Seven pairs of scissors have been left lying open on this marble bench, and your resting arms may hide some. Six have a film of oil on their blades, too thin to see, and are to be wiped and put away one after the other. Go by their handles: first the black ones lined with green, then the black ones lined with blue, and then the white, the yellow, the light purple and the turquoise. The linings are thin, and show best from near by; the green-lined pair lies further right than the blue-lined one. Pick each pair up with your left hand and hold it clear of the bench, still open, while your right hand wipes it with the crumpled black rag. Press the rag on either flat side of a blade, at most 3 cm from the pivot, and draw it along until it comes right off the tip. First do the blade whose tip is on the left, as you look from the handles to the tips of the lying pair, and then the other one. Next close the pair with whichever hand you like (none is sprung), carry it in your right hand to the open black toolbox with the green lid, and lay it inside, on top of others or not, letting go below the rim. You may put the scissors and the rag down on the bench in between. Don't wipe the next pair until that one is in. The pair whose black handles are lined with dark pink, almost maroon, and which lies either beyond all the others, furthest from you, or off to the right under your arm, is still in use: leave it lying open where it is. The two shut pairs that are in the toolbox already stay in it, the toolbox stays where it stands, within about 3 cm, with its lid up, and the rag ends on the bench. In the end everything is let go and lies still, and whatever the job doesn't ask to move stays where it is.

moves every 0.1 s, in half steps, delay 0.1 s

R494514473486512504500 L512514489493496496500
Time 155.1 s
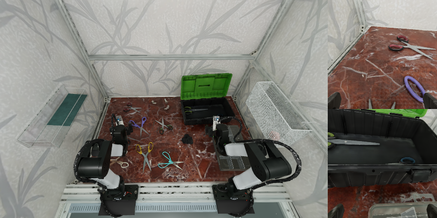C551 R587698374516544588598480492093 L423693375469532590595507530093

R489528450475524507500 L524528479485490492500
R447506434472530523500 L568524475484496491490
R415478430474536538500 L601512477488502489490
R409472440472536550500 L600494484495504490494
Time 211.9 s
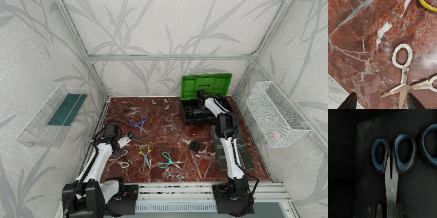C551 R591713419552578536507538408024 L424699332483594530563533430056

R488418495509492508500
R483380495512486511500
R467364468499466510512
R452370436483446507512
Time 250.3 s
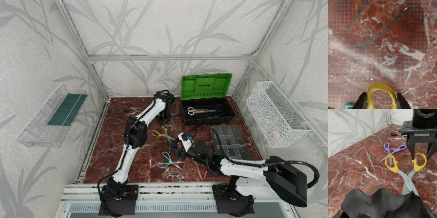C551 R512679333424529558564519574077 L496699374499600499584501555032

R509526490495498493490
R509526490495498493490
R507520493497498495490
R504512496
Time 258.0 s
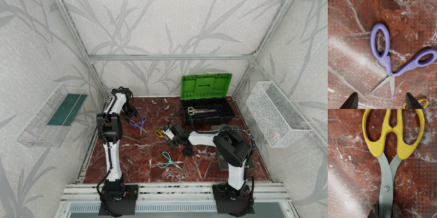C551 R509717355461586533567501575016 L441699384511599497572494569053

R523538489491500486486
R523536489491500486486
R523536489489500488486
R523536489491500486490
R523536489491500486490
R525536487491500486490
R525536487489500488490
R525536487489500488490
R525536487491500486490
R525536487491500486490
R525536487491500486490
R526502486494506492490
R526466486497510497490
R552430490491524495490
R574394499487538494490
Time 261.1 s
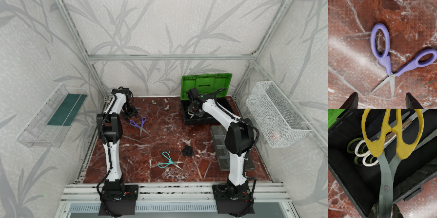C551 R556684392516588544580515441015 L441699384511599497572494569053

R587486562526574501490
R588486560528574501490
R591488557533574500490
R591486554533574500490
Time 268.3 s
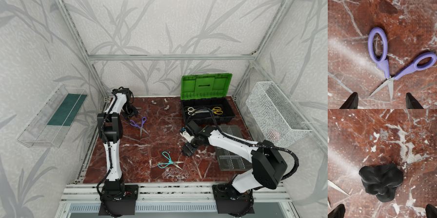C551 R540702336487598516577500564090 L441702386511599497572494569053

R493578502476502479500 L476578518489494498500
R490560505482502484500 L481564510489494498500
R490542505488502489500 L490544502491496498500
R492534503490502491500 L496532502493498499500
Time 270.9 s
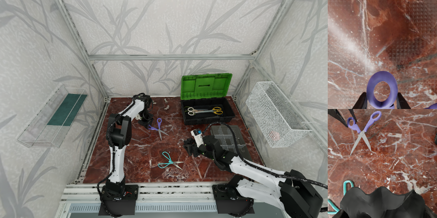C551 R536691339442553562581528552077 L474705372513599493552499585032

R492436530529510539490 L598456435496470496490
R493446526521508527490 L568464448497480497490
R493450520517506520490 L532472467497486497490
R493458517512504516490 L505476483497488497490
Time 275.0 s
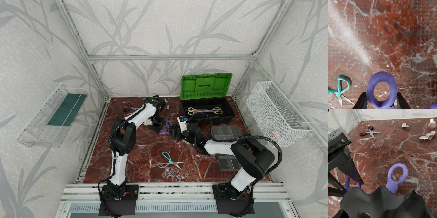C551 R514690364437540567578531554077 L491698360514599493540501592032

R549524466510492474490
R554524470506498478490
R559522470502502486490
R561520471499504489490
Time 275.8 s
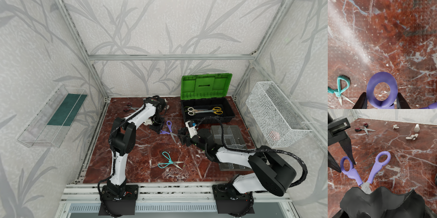C551 R528686356440538571580519557077 L491698360514599493540501592032

R430506518501486490490
R415512520501484490490
R415508520502484491490
R420510520504484493490
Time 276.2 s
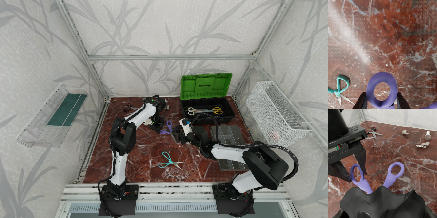C551 R517685359436538567576517563077 L491698361515599493540501592032

R443528513501488490490
R464544508497492489490
R484548494495494488490
R492540488495496490490
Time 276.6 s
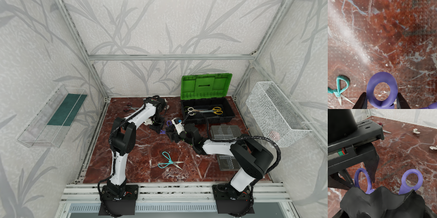C551 R508689362434541563573515567077 L491698361514599493540501592032

R501526474495496493490
R509526463494496495490 L501496499
R517526451491496495490 L501496499
R525526442490496496490 L501496499
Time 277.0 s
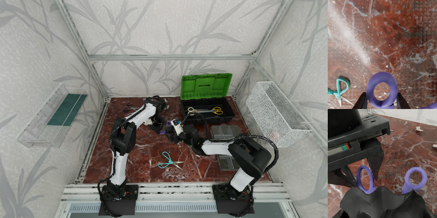C551 R508690360433541562572514568077 L491699361514599493540501592032

R526526440487496496490 L501496499
R528526442487498496490 L501496499
R526524440489496498490 L501496499
R526524438490496496490 L501496499
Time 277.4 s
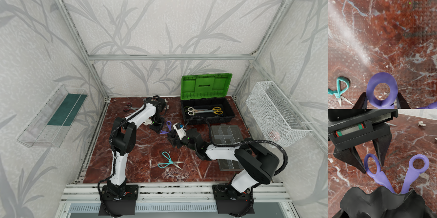C551 R511691353432542560571516569077 L491699361514599492540501592032

R527510436496494499490
R527496436499494501490
R525472445505494507490
R520452456508496512490
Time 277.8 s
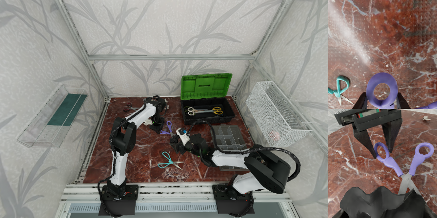C551 R515690344430541558568517571077 L491699361514599492540501592032

R513466474506498508490
R509492484
R506516490
R506522490496500496490
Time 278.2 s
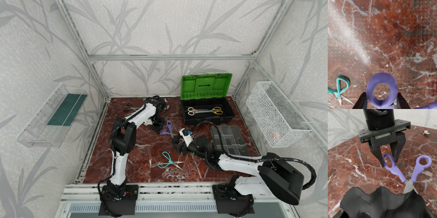C551 R516682341427533559566517573077 L491699361514599492540501592032

R506522490496500496490
R506520490496500496490
R504514493
R503506497
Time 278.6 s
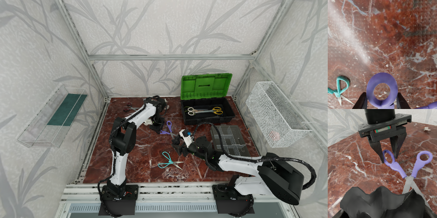C551 R516684340427535558566517573077 L491699361514599492540501592032

R501504499
hold
hold
hold
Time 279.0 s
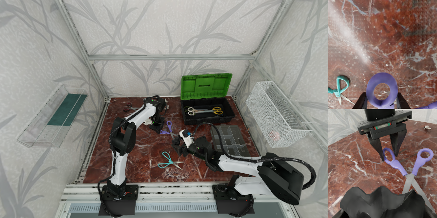C551 R516685339427536558567517573077 L491698361515599493540501592032

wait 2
R520540483482494476490 L514518523509496492490
R541580467463490451490 L530532548522490487490
R572592468445494427490 L532562545519490488490
R594586476437498412490 L528582535514492491490
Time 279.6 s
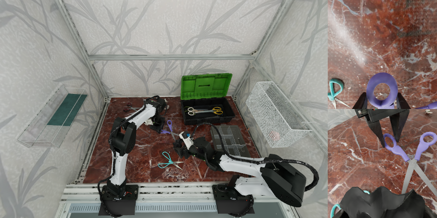C551 R520691337433551554568516571077 L492701363517599497539496592032

R612584474429500399490 L514582515501494499490
R627596460421500390490 L503584497489498506490
R625610450416498390490 L500582492484500509490
R620604449416498396490 L498582487481500510490
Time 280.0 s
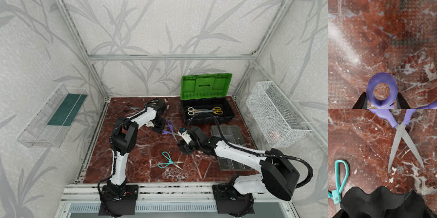C551 R531700338463587534575506566077 L494709365519598500536493593032

R583586461435496426490 L501562490486500506490
R545570473452496455490 L504540496492500503490
R524554479467498474490 L504528498495500503516
R513546488476498484490 L504526498495500503516
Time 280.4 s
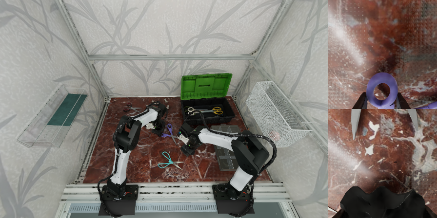C551 R539714336496600506576499564077 L493715364516599495536499593032

R511528491484498488490 L504526498495500503515
R511514491488498492490 L504526498
R512510489490498494517 L516496503504510493500
R512510489490498494517 L526462510516518482500
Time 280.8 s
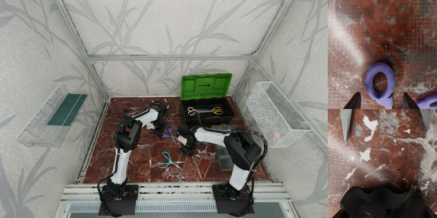C551 R539718336499600502576499564077 L494716364516599495537499593046

R512510489490498494515 L525432493532546470500
R512510487490498494500 L521408473546574461500
R512500487493500496500 L513416461546580463500
R509488490497500500500 L514434469545576468500
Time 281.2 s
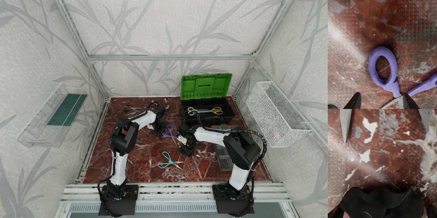C551 R539718336500600501576499565092 L495710360526597500554486583046

R501478499505500507500 L511464475541570475500
R495468506511500512500 L508482470537568479500
R487450515518498519500 L508478470539566481500
R476436524526496525500 L510470474544566478500
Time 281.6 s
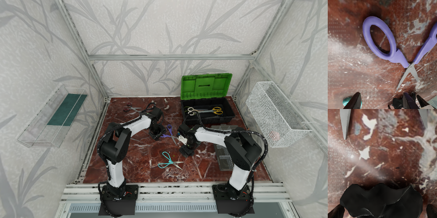C551 R540716336499600502576499564092 L495707353537593503575468558046

R469428529529494531500 L511464475545566476500
R466428529530492532500 L509466475545566476500
R453436541532490534500 L509468475548564476500
R441442552535488536500 L507470474550562477500
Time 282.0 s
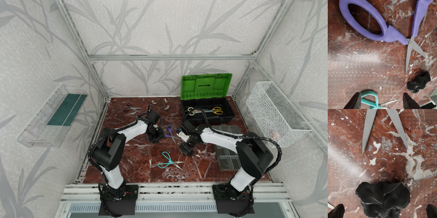C551 R536708340487598515575500566092 L495705347546589504585455528046

R434448559536490538487 L507470474553560477500
R433448561538490539487 L509468478554560476500
R434442562539490537492 L510468480555560477500
R433438563540490539500 L510468480558558477500
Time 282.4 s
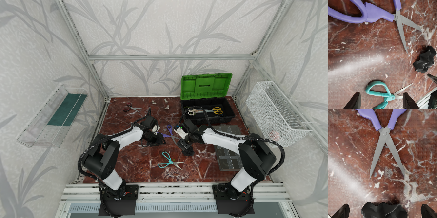C551 R529704347473592528572500569080 L495704341554584505584446495046

R437438562539492537491 L509468478560558478500
R440440559537492536491 L510468477561556477500
R452448548532494531495 L511468478561556477500
R461456540527496524500 L511468478562554478500
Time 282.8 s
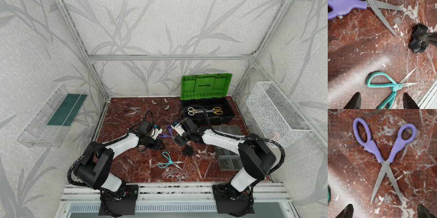C551 R522700354461583539570499571071 L494703335562578507574445462046

R473472527517498517495 L511468478564554477505
R480484520511500512495 L511466475567554476505
R485488514508500509500 L511466475568552478500
R488488511508500509500 L511466475568550478500
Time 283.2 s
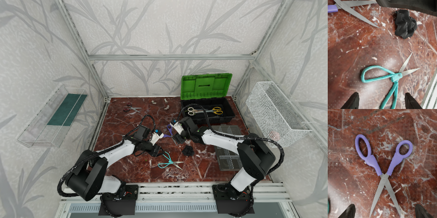C551 R519698357457579543570498572066 L494702329569572509558452434051

R488482511508500509500 L514464475572550476500
R489482509508500509500 L516462476575552476500
R489480509508500509500 L514460464591560474500
R489480509508500509500 L513458450606566471500
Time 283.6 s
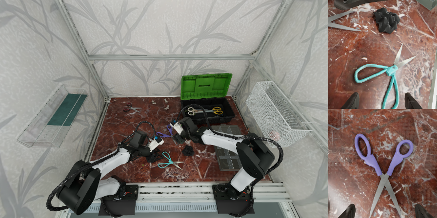C551 R519699358457579544570498572066 L494700324576564511538470413051

R491482508506500508500 L506474449588554479500
R492484506505500507500 L500486457567540488500
R495486503503500505500 L505486483543524490500
R497490500 L505486494529514491500
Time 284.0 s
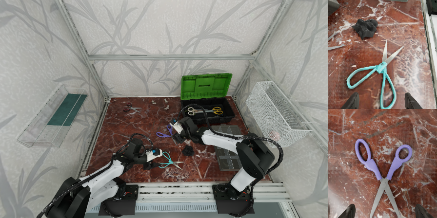C551 R518698359455577546570498572066 L493700315582555513515500401051

R499492499 L509484502521510492500
R500492500 L509482505518508492500
R500492500 L509482505516506491500
R500494500 L509482505514506491500
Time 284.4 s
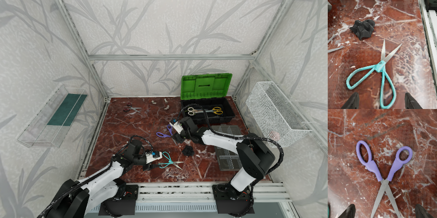C551 R518697359454576546570498572066 L493700315583555513512505401051

L509484502512504492500
L506488502508504494500
L504492501504502496500
hold
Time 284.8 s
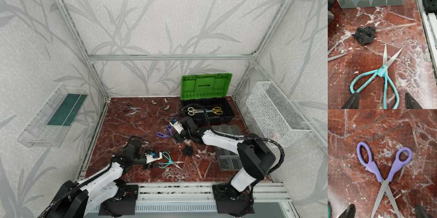C551 R517697359454576546570499572066 L494698315585551514510510401051

hold
hold
L497504500
L499504499
L499504499
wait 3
R500522503497498495500
R499544504492498491500
R496572507486498485495
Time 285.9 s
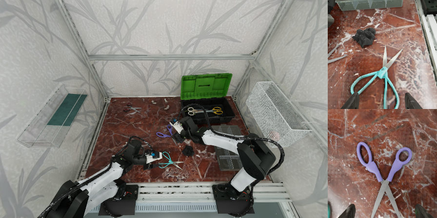C551 R518697359454576546570499572066 L494697315585550514510510401051

R495592512482496481495
R495578512485496484500
R496564507488496487500
R496554504491496489500
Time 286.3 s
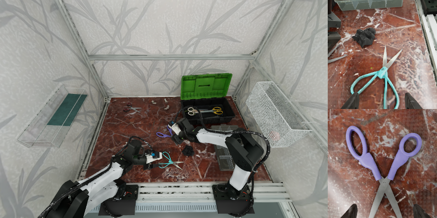C551 R517708360460583539570500571062 L494697315585550514510510401051

R497544503492496491500
R499546501492496491500
R500544500492496491500
R499536501494496492500
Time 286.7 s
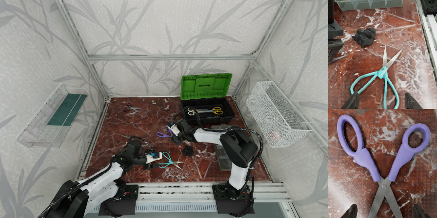C551 R517714360463585536570500571062 L494697315585550514510510401051

R503534497494496492500
R504532496494496492500
R504530496495496493500
R505534494494496492500
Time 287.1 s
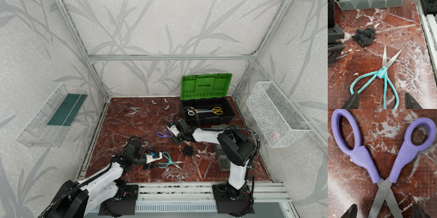C551 R517716360464586535570500571062 L494698315585550513510510401051

R505536494494496492500
R507538493494496492500
R507540493492496491500
R507540493492496491500
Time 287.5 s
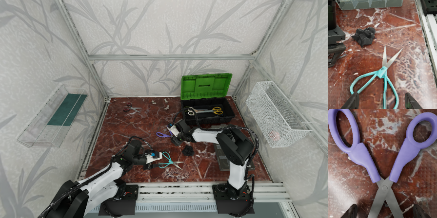C551 R517717360464587534570501571062 L494698315585550513510510401051

R508540491492496491460
R509540490492496491460
R512540487492496491460
R513540488492496491477
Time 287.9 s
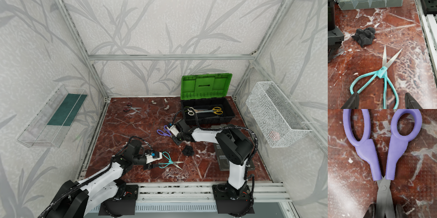C551 R516717360463587534570501572018 L494698315585550513510510401051

R513540488492496488488
R515540489494498489488
R515540489494498489488
R516540488492498488490
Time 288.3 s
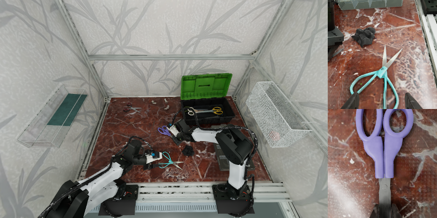C551 R516717360463586534569501572012 L494698315585550513510510401051

R516540488492498488490
R516540488492500488490
R516540488491500489490
R518540486491500489490
R517538483491498489490
R519538482491498489490
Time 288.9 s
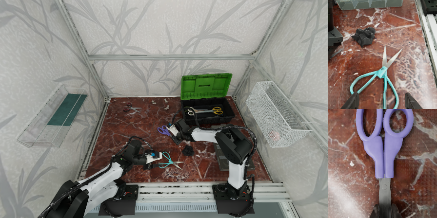C551 R515717361463586534569501573012 L494698315585550513510510401051

R519538482491500489490
R513500479496494496490
R507462477500488503490
R523424483504480501490
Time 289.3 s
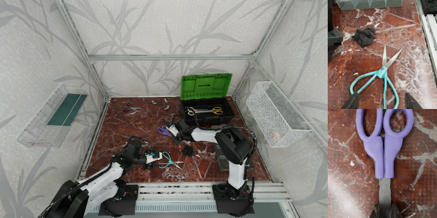C551 R516717361463586534568500574012 L494698315585550513510510401051

R538388491506474502490
R551352527514466505490
R556332555522458509490
R569344585533448508490
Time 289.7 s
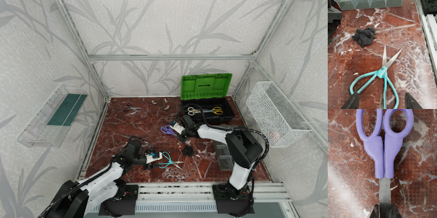C551 R524707362463588530561499579012 L494698315585550513510510401051

R580368593537442506490
R592404592538436502490
R592426592540434498490
R592452592538432496490
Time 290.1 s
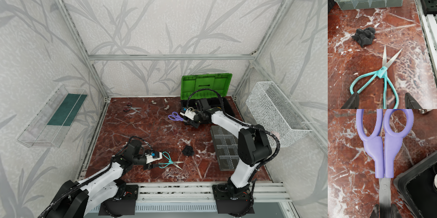C551 R542691381457583535545486588012 L494698315585550513510510401051

R593466588537432495490
R596468585537434495490
R596462585538434496490
R593464588538438496490
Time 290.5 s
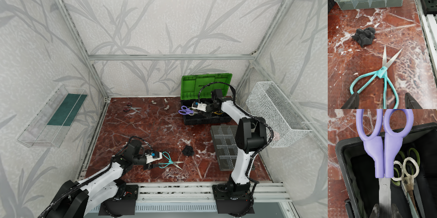C551 R562691399453581535521471594012 L494698315585550513510510401051

R592470592538440496490
R562514566523456499490
R532554536507470501490
R499574504490482505490
